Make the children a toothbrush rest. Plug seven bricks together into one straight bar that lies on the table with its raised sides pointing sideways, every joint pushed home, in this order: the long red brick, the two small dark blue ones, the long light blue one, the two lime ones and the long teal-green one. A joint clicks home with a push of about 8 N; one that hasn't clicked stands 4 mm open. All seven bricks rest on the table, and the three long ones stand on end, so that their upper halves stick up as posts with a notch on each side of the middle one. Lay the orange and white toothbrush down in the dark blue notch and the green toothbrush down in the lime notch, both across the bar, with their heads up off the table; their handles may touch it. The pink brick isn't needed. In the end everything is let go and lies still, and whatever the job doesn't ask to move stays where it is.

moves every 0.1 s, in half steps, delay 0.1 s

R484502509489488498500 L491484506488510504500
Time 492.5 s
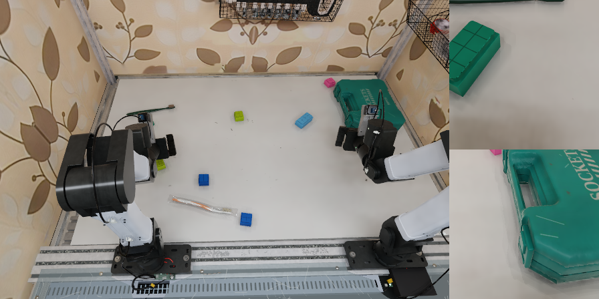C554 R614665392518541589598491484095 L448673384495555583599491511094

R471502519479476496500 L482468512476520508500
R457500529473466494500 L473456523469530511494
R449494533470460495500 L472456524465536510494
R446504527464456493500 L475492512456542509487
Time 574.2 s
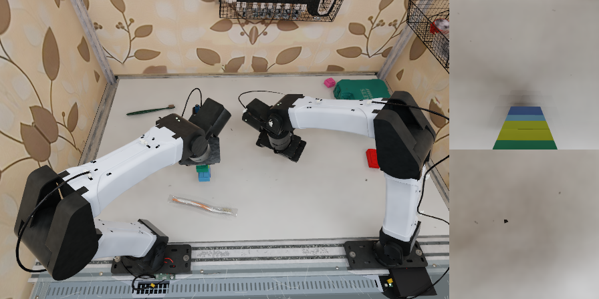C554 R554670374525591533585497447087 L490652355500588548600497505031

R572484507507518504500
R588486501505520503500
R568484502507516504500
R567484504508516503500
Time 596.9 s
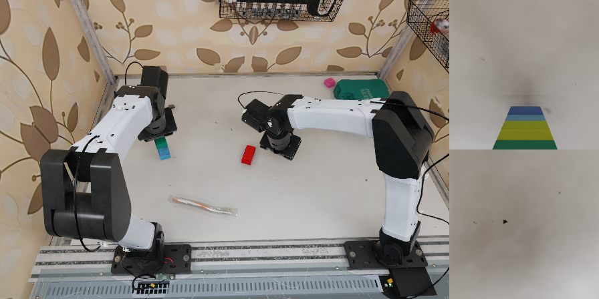C554 R552671374525591533585496448058 L456650373485590540594500535031

R570480506508518506500
R584484500507520504500
R567484501507516504500
R566482505508516506500
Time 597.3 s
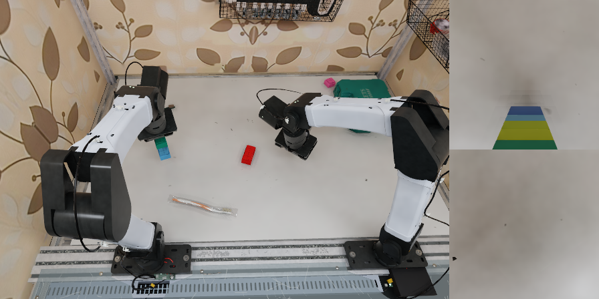C554 R566670374528591531579496439058 L456650373485590540594500535031

R570484503508518506500
R579486500508518503500
R565484503508516503500
R555492503508512503500
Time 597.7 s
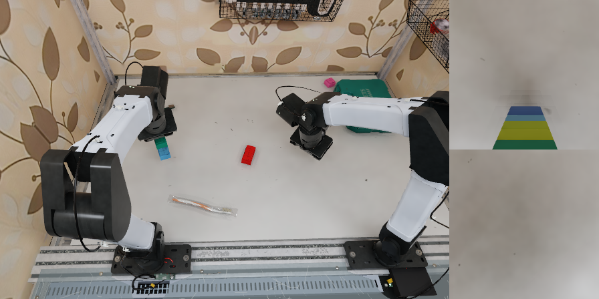C554 R577670374530591528572497431058 L456650373485590540594500535031

R547498502506510502500
R543502500506508502500
R537500503506508502500
R531496504506506502500
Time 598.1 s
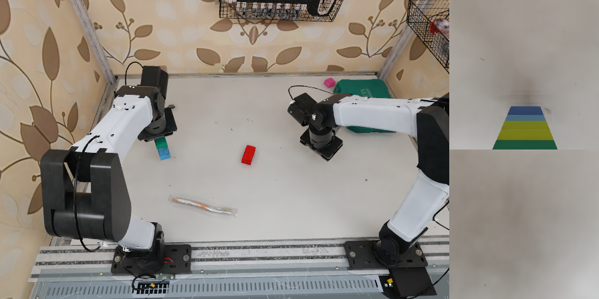C554 R584672374532591527567498426058 L456650373485590540594500535031

R524494504506504502500
R523492501506502502500
R522492500506502502500
R523492501506502502500
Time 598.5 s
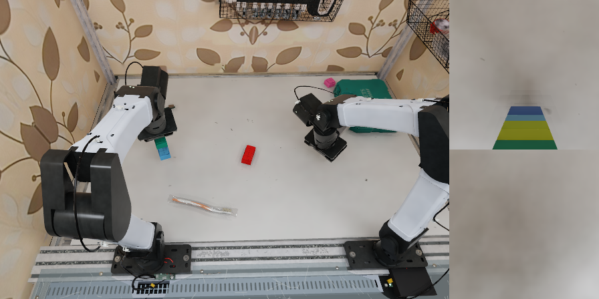C554 R588673374533591526565498424058 L456650373485590540594500535031

R522492503506502502500
R516492501506502502500
R512490501
R507488500
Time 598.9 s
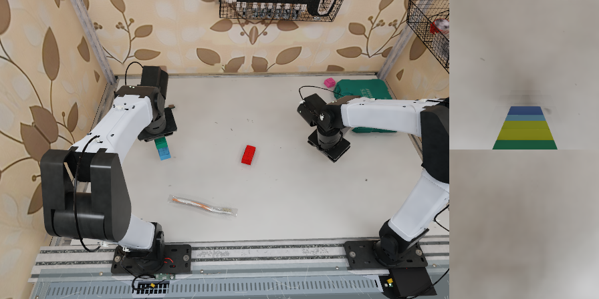C554 R590674374533591525563498423058 L456650373485590540594500535031

R506488499
R506488499
R506488499
R504488501
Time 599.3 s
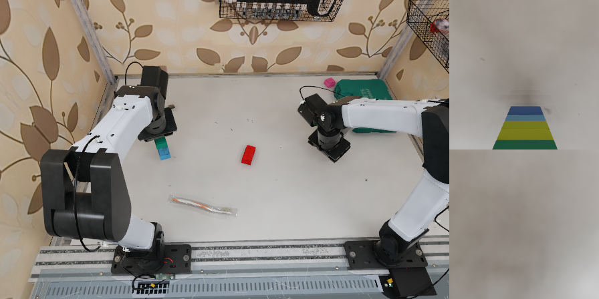C554 R590673374533591526563499423058 L456650373485590540594500535031

R503492502
hold
hold
hold
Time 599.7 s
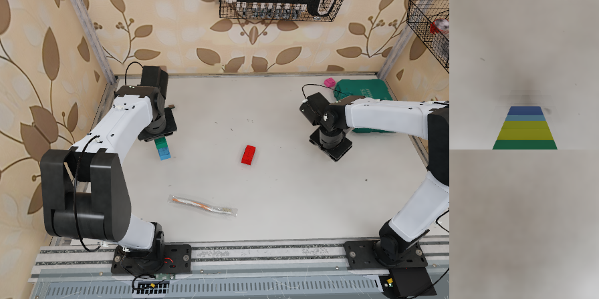C554 R591672374533590528564501423058 L456650373485590540594500535031

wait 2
L522474503500510500490
L544446503500520500490
L569444508501526498490
L585458509501528498490
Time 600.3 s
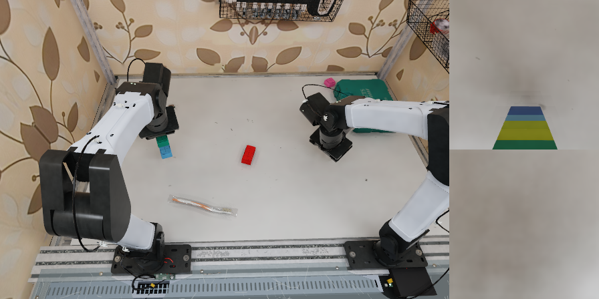C554 R591672374533590528564501423058 L460646373487590542595500531031

L590486502496526499490
L559500498493516500490
L557504504494514501490
L563506506496514502490
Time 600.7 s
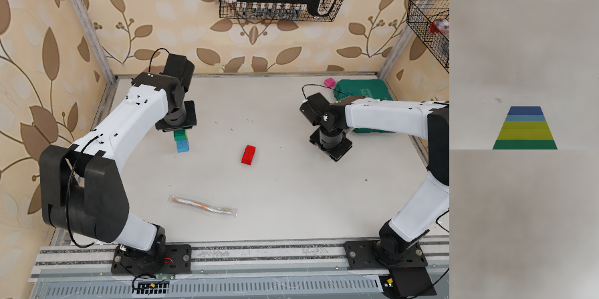C554 R591672374533590528564501423058 L473642374494589544599499516031

L582504511497518501490
L563502510497512501490
L559500513499510502490
L563500513499512502490
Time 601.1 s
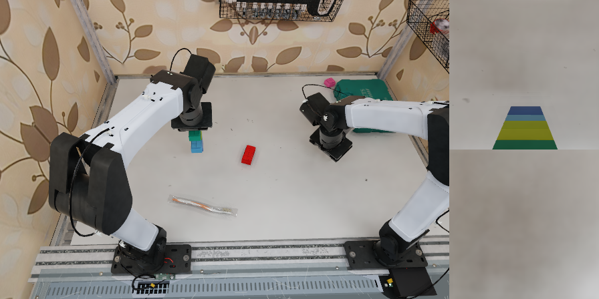C554 R591672374533590528564501423058 L484642374498590544600499506031

L579502514499516502490
L560504511499512502490
L559504513499512502490
L565502514500514500490
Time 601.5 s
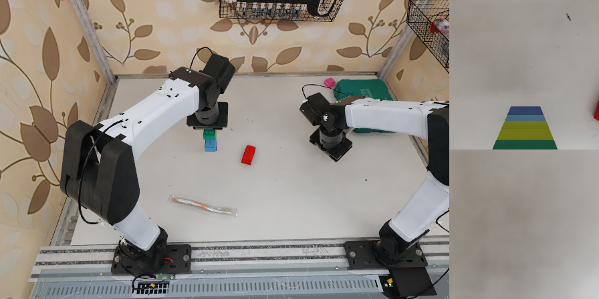C554 R591672374533590528564501423058 L496642375502590543600499496031

L584500518502518501490
L564504512499514502490
L564506512499514502490
L568506514500514500490
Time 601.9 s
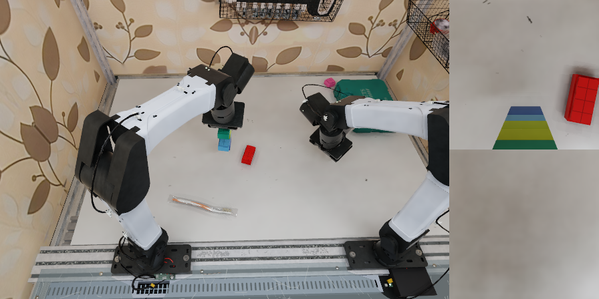C554 R591672374533590528564501423058 L507642376507590543599499486031

L578506516500518500490
L567510511499516502490
L554520509499514502490
L542526509499512502490
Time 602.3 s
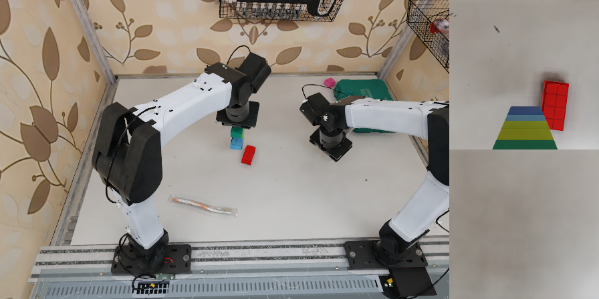C554 R591672374533590528564501423058 L516642377510590543598499479031

L541528510500514500490
L541528510500514500490
L538524511501512498490
L532524509500510500490
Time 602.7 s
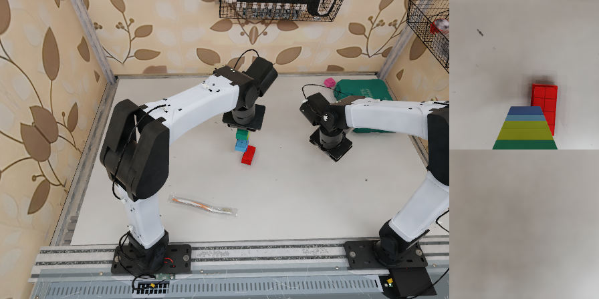C554 R591672374533590528564501423058 L521645377511590542597500474031

L531522508500510500490
L529524507498510499490
L529524507498508499490
L527524506498508499490
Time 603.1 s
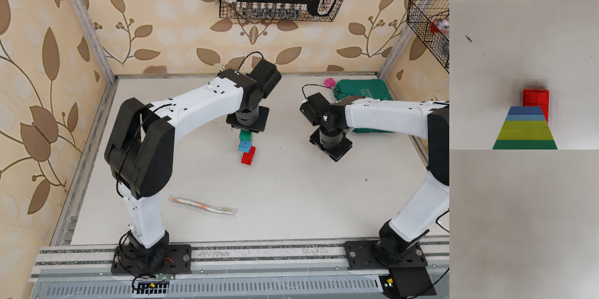C554 R591672374533590528564501423058 L523647378513590542596500471031

L523520505497506501490
L518518505497506501490
L514514504
L514510504
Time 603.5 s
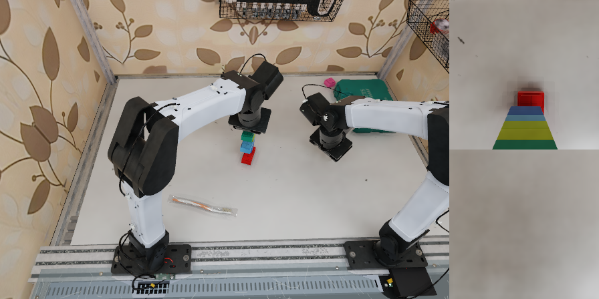C554 R591672374533590528564501423058 L525648378513590542595500470031

L514510504
L514510504
L512508503
L509504504
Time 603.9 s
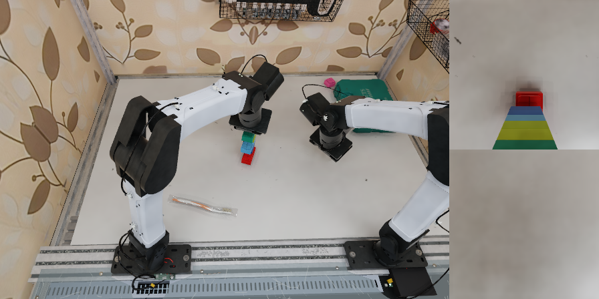C554 R591672374533590528564501423058 L525650378513590541595500469031

L506498502
L503498502
hold
hold
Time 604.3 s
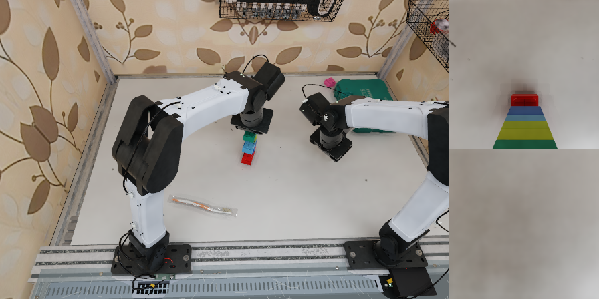C554 R591672374533590528564501423058 L527650379514590541595499468031

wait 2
L498504503
L497510508500498500490
L497514512
L497516515
L497514512500496500490
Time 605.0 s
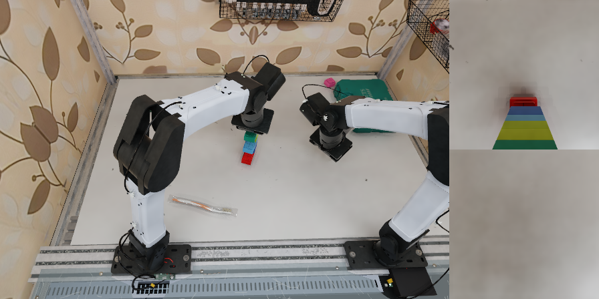C554 R591672374533590528564501423058 L527650379515590541595499468031

L494510508
L494508506
L492506504
L491508503
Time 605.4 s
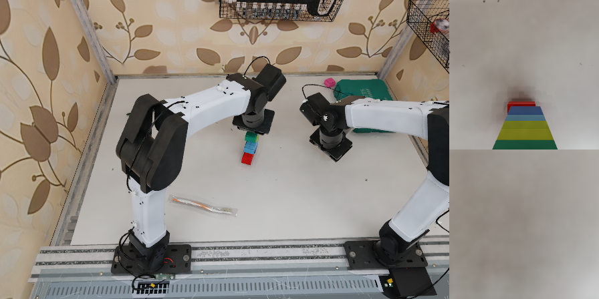C554 R591672374533590528564501423058 L528652380515590541595499468031

L491508503
L489508502
L489508502
L490508501
L490508501
L490508501
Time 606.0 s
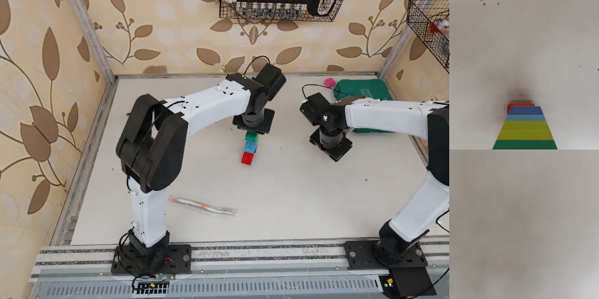C554 R591672374533590528564501423058 L528651381515590542595499468031

L491508499
L494508498
L497506498
hold
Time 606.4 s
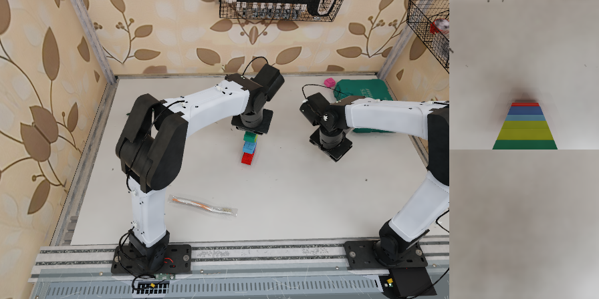C554 R591672374533590528564501423058 L527652381514590541595499469031

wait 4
L501502498
L499504497
L499504497
L499504497
L498504496
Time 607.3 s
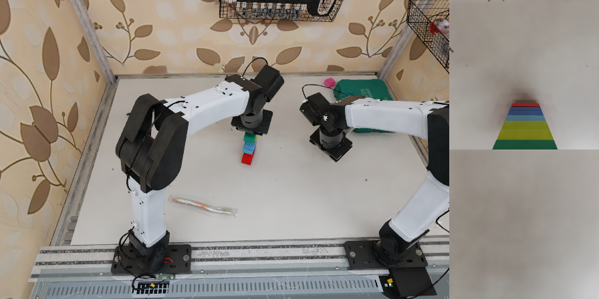C554 R591672374533590528564501423058 L527653381514590541595499469031

L496510492498502503490
L493514488495502504490
L493516486494502506490
L493516486494502506490
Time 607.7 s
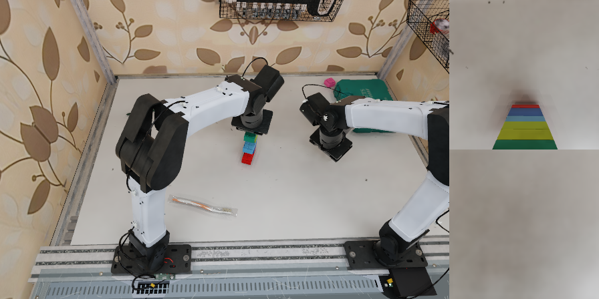C554 R591672374533590528564501423058 L527653381514590542595499469031

L493516486494502506490
L493516486495502504490
L493516486494502506490
L493516486494502506490
L493516486494502506490
L492516487494502506490
L491514489494500506490
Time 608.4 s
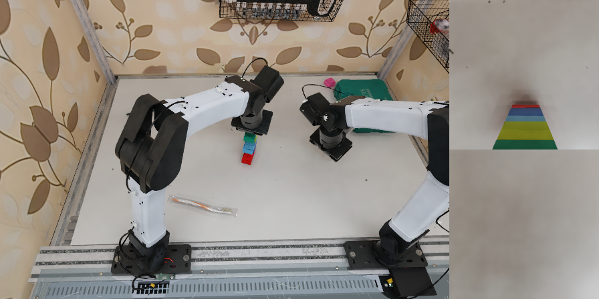C554 R591672374533590528564501423058 L527653381514590542595499469031

L493508493495500504490
L496506492
L496506495
L496506495
L496506495
L496506495
L497506493
L496506495
L496506495
L496504495
L496506495
L496506495
L498506496
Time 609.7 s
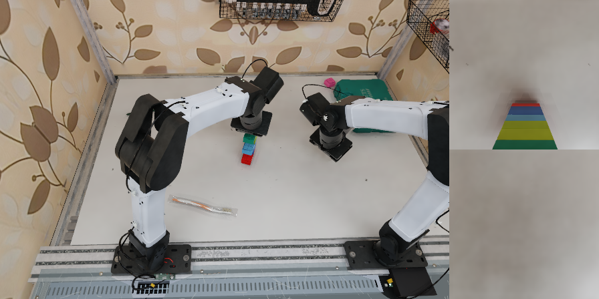C554 R591672374533590528564501423058 L527654381514590542595500469031

L498506496
L500500500500500500490
L501494503503500499490
L501494503503500499531
L501494503503500499531
L501492506504500498526
L518470524515500488500
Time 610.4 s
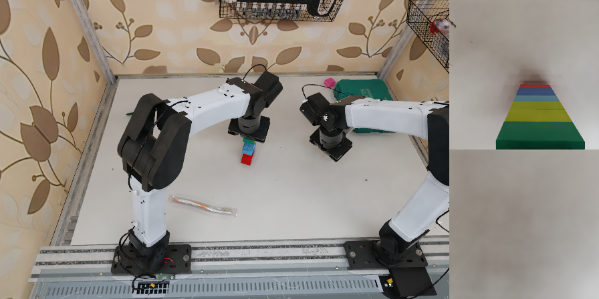C554 R591672374533590528564501423058 L523658377508594535595504469061

L528456533521500483500
L528456533521500483500
L522464522536500478500
L514472504547500476500
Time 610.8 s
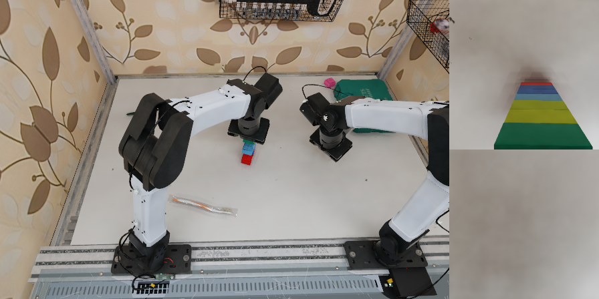C554 R591672374533590528564501423058 L524659377508593535595503469061

L504484491557498475500
L512484496563498474500
L519486510568496470500
L520484520569496469500
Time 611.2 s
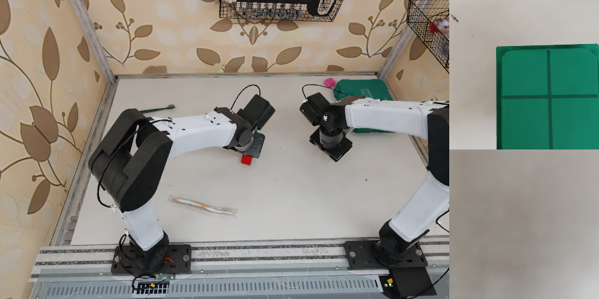C554 R591672374533590528564501423058 L521662371515583553595504468061

L521482526570496467500
L522478529571496465500
L525472531571496465500
L527466532566496465500
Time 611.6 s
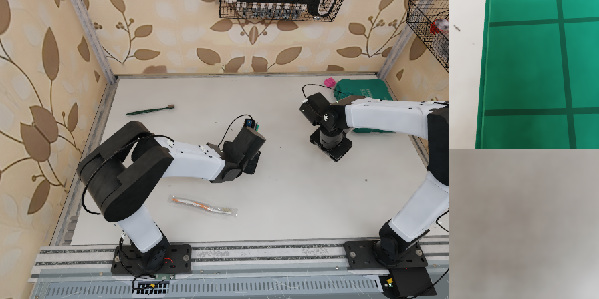C554 R591672374533590528564501423058 L520669369521566572595505468061

L526468534559496469500
L522468529549496473500
L519466525543496476500
L516468520540498476500
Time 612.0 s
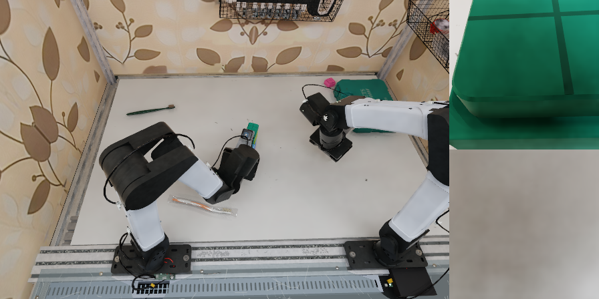C554 R591672374533590528564501423058 L521671371526547584595504469061

L513476516536498478500
L509484511534498482500
L509476508528498483500
L510468507523500484500
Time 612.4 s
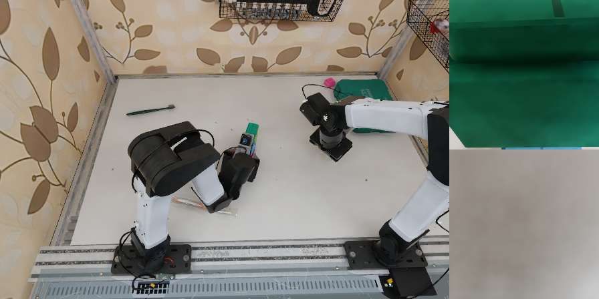C554 R591672374533590528564501423058 L522673372527535590595504470061

L508464506517500485500
L507474504512500489500
L503486502507500493500
L503492499504500493500
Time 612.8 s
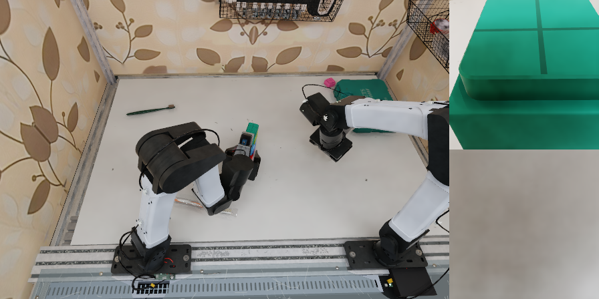C554 R591672374533590528564501423058 L523669373529528592595502470061

L501496498
hold
hold
hold
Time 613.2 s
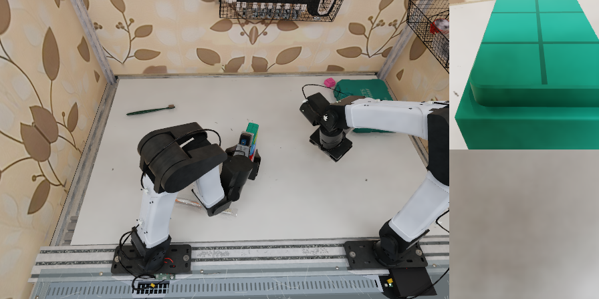C554 R591672374533590528564501423058 L523668373529526592595500470061

hold
hold
hold
L500502500499500502460
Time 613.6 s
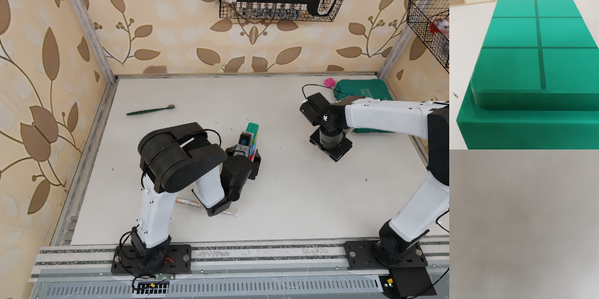C554 R591672374533590528564501423058 L523668373529525592595500470061

L500502500499500502460
L500502500499500502460
L500502500499500502469
L500502500499500502469
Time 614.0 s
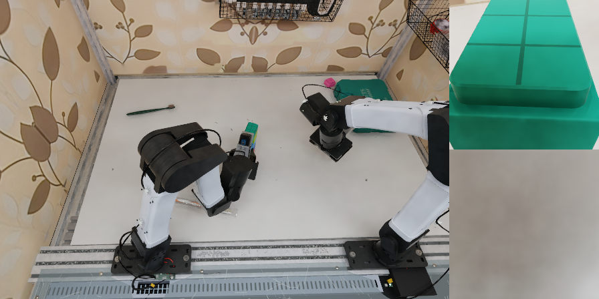C554 R591672374533590528564501423058 L523668373529525592595500470032

L500502500499500502469
L498472499488500504490
L495444497476500508490
L493438496462500513490
L495444497455500513490
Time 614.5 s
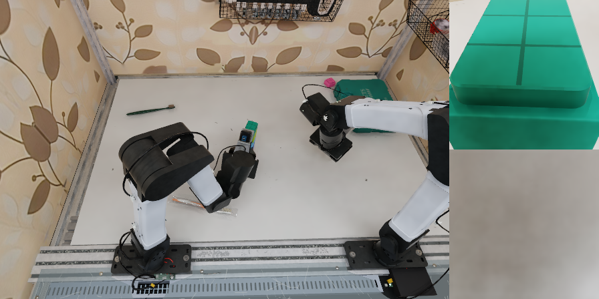C554 R591672374533590528564501423058 L523663372528531591595500470032

L491488492443502520490
L481526485436502527490
L477534480435502526490
L478518478436502520490
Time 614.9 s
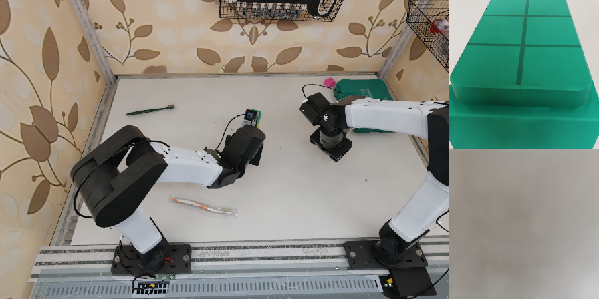C554 R591672374533590528564501423058 L523657373525552581595500470032

L480502480440502518490
L483498479442500515490
L482506476441502516490
L480518472437502518490
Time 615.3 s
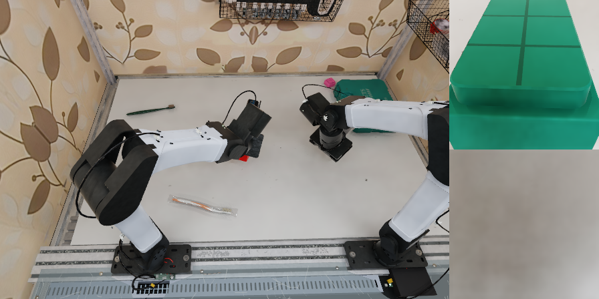C554 R591672374533590528564501423058 L522656373520574564595501470032

L477522470437500518490
L477518470438500517490
L478518468438500517490
L477518470440500515490
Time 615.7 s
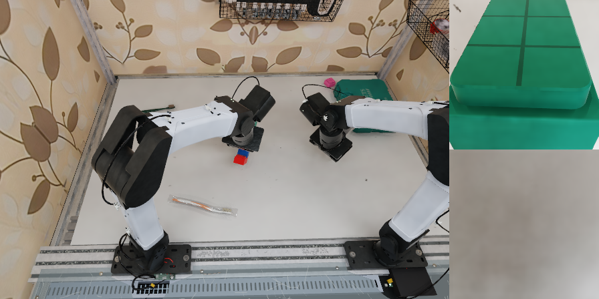C554 R591672374533590528564501423058 L520659371512591541595501470032

L476522467440500515490
L476522465438500517490
L476520465438502517490
L477516463438502517490
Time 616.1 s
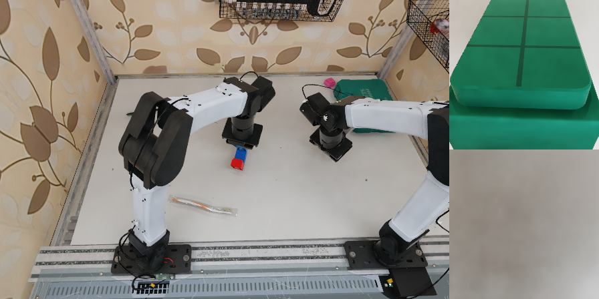C554 R591672374533590528564501423058 L519663370504599515596501471032

L473514461438502517490
L473512458437502518490
L473514461448502513490
L477516463460502510490
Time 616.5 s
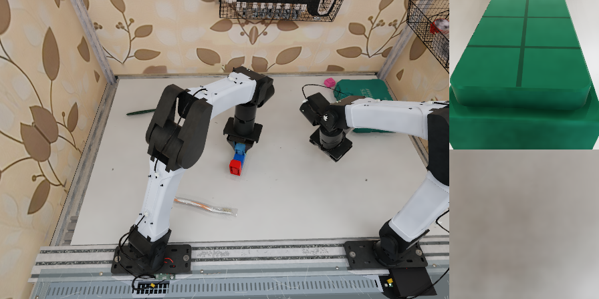C554 R591672374533590528564501423058 L517667370496599490596501471032

L478512464472500506490
L486508474482500502490
L491510482487500501490
L489516483489498502490
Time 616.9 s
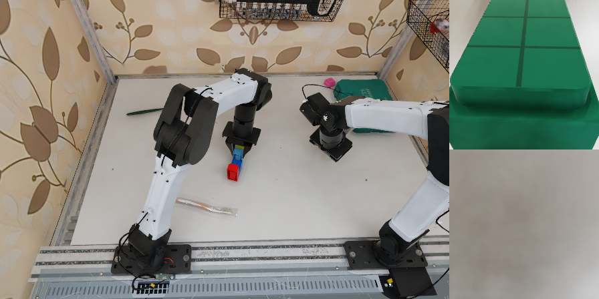C554 R591672374533590528564501423058 L516670367493598481595501470032

L489520483489498502490
L490522486489498502490
L492522487490498501490
L492516487490498501490
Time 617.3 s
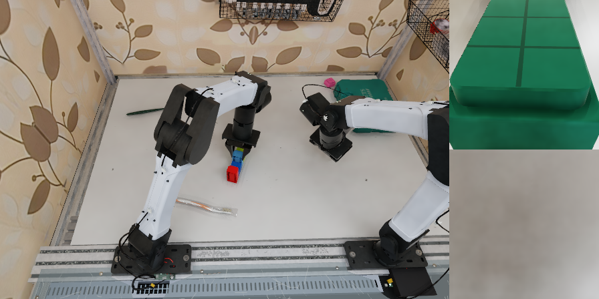C554 R591672374533590528564501423058 L516672367493598480595501470032

L492510487490498501490
L491506489490498501490
L491506489490498501490
L492506487490498501490
L491506489490498501490
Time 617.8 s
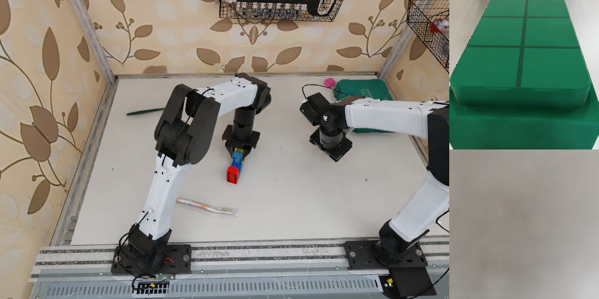C554 R591672374533590528564501423058 L516673367493598480595501470032

L492506487492498502490
L492506487492500502490
L493506488493500503490
L493506488493500503490
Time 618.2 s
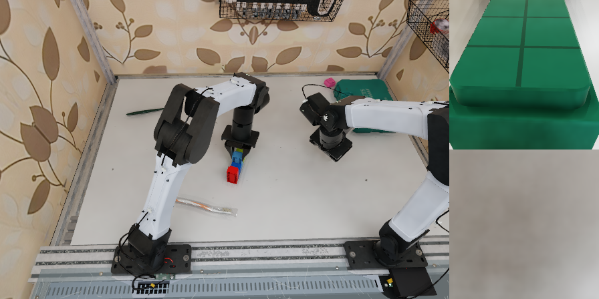C554 R591672374533590528564501423058 L516673367494598479596499470032

L493504488495500504490
L494504491495500504490
L494504494
L494504494
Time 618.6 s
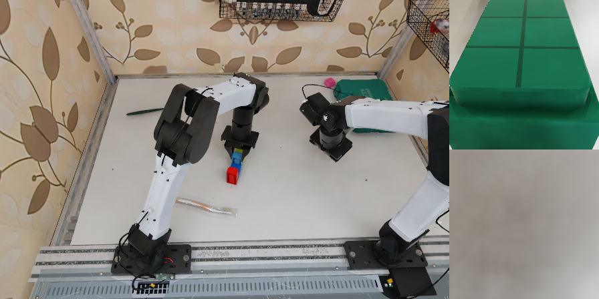C554 R591672374533590528564501423058 L515673366494597477596499470032

L496504495
L497504498
L497504498
L498504499
L498504499
L498504499
L498504499
L498504499
L498504499
L498504499
L498504499
R528488502500510500500 L498504499499500502529
R555474503500518500500 L498504499499500502529
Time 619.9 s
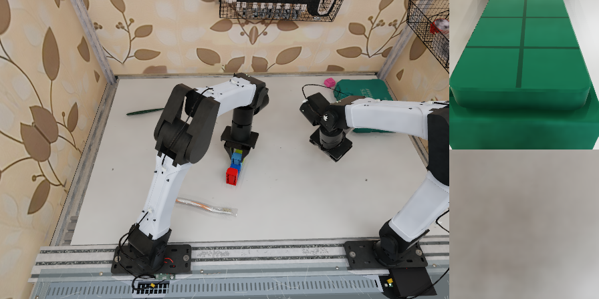C554 R591672374533590528563501423058 L515674365493597476596499470033

R576462505500526500500 L498502499499500502525
R554462505502520501500 L504488508507500497500
R549456506503518502500 L509476516511500495500
R555456503502520501500 L510476514511500495500
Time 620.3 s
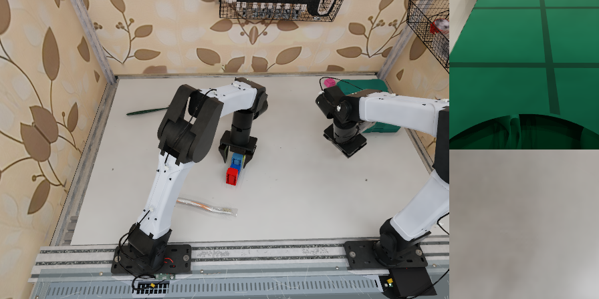C554 R602669375537590522553499415058 L513677363490595471596501470059

R570452503502526501500 L510478514510500492500
R555460503502520501500 L510478514510500492500
R552460501502520501500 L510480514509500494500
R558460500502520501500 L508486510508500496500
